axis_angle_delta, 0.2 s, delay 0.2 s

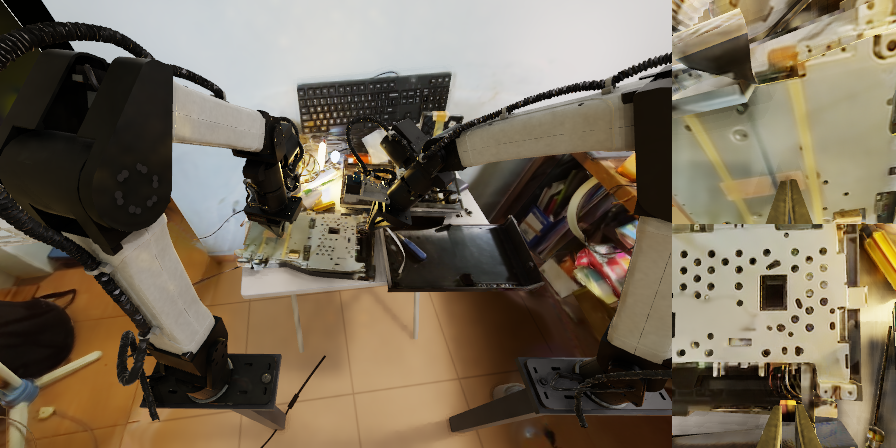R 305 29 57, 3 49 -87, 100 -7 -1, 9. L 285 235 52, 0 -1 -100, -26 -97 1, 1. Camera -99 106 525, 65 1 -76, 1 -100 0

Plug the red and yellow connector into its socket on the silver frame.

right position: -0.1 1.0 -1.1; rotation: -0.24 -0.56 -0.80 0.2; gripper: 0.0
left position: -2.0 0.4 -2.1; rotation: 0.30 0.95 -0.02 4.9; gripper: 0.0
